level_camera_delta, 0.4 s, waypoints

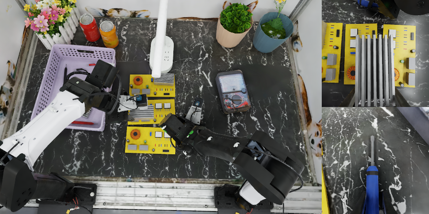R 134 881 282, 21 72 66, 95 1 -31, 22. L -87 761 264, 52 86 3, 4 1 -100, 44. Camera 895, 2 94 35, 100 -2 0

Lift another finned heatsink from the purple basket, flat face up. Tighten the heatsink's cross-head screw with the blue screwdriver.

R502502499499500499499 L498503496498500500458
